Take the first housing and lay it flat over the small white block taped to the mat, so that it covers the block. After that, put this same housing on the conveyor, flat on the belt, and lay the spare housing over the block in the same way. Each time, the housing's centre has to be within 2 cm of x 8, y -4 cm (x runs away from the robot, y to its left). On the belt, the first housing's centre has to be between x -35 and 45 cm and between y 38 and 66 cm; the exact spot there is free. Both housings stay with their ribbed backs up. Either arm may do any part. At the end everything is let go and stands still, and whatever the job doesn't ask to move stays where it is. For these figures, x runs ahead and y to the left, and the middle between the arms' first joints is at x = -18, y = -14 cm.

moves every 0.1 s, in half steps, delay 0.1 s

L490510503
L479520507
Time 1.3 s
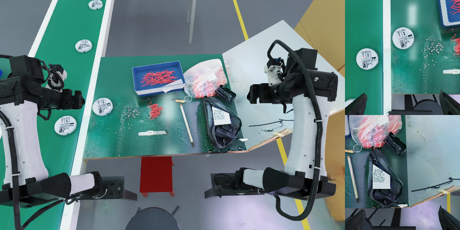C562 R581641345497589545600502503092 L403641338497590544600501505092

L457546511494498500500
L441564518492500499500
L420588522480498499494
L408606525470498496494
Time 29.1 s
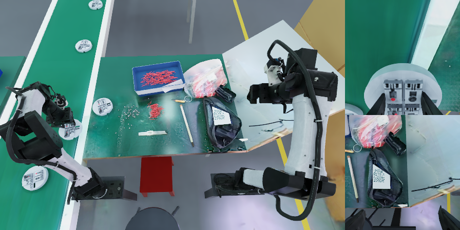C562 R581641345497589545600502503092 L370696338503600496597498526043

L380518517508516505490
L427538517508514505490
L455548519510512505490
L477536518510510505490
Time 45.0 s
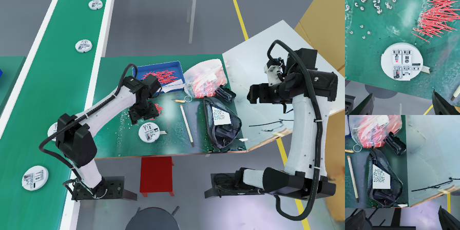C562 R581641345497589545600502503092 L467685340501600500592499539073

L500506500
L500504500
hold
hold
hold
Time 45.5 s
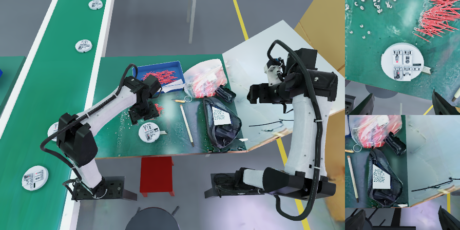C562 R581641345497589545600502503092 L467685340500600499592500539073

hold
hold
hold
hold
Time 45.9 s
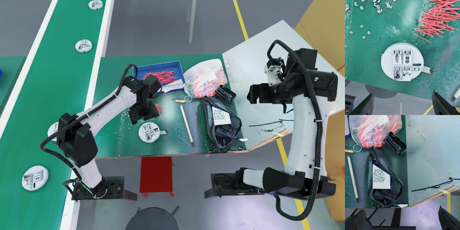C562 R581641345497589545600502503092 L467685340500600499592500539073

hold
hold
hold
hold
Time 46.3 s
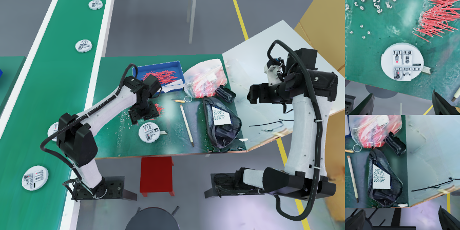C562 R581641345497589545600502503092 L467685340500600499592500539073

hold
hold
hold
hold
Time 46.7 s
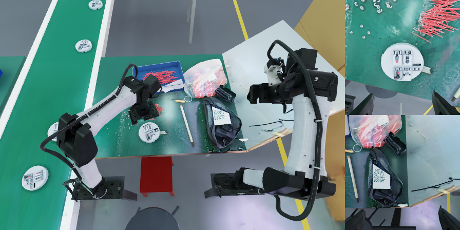C562 R581641345497589545600502503092 L467685340500600499592500539073

done
